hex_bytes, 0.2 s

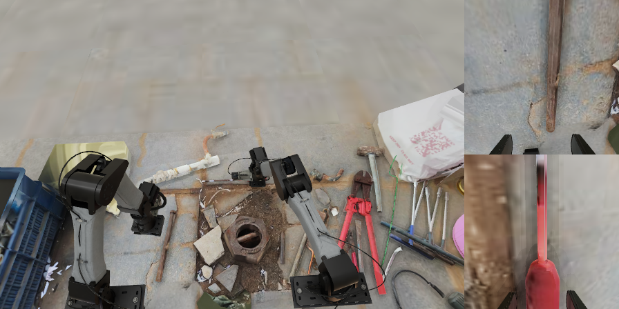R 83 1176 643, -17 93 32, -3 -33 94, 42. L -308 1043 350, 0 100 -1, 100 0 -10, 49. Camera 1201, -1 83 55, 100 1 0

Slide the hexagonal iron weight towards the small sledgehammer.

87C80E6A28178057E08B6800800800800800800741
